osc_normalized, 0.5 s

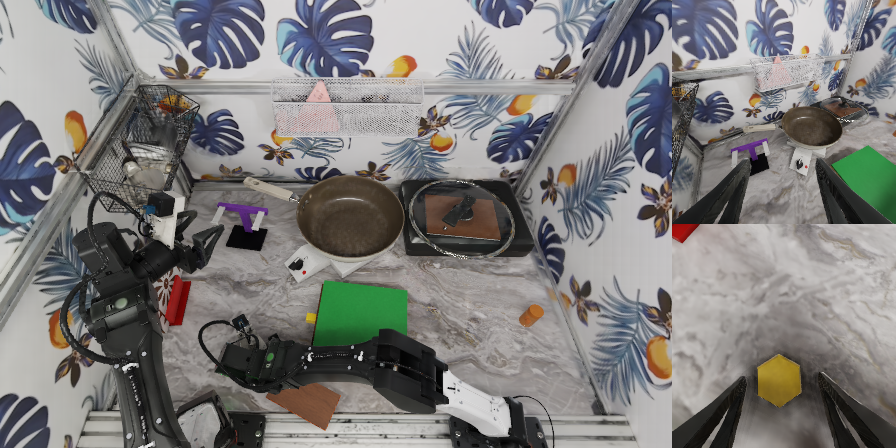R 171 243 19, 49 32 -81, 56 -83 1, 74. L 302 304 371, 85 -49 -17, -50 -86 0, 64. Camera -122 54 902, 62 0 -78, 0 -100 1

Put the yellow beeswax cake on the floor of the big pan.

[0.002, -0.001, 0.030, 0.008, -0.004, -0.004, 1.00, 0.000, 0.000, 0.000, 0.000, 0.000, 0.000, -0.38]
